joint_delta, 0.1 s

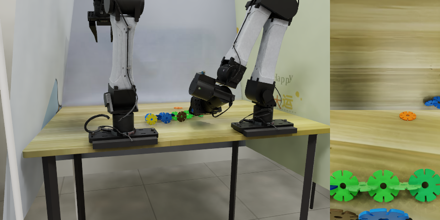R joints 89 78 14 -4 62 67, 150 -49 44, 88 16 -44, 17 -98 -2, 38. L joints 11 78 97 -84 7 11, 277 264 302, 44 -2 -90, -2 -100 2, 50. Camera -812 306 262, 95 -24 -21, -24 -97 0

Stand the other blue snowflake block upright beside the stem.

R481583449693537454495 L500500500500500500501
